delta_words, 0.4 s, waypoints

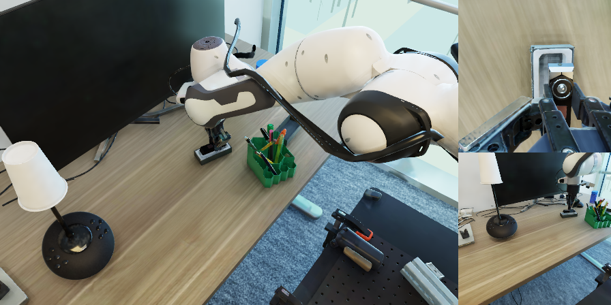R -40 795 730, 2 100 0, 50 -1 -86, 25. Camera 842, 0 75 66, 100 0 0

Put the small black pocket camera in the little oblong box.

R left 2 down 9 away 5 tipleft 1 close 25
